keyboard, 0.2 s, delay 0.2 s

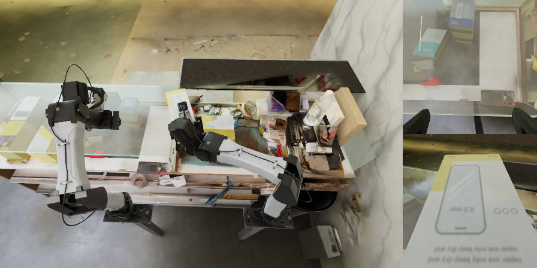R -75 633 473, -26 40 88, 96 0 28, 79. L -372 626 465, 0 86 50, 100 1 -1, 92. Camera 940, 0 84 55, 100 1 0

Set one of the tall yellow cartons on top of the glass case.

R> a36 f6 w2 k1 q2 x40
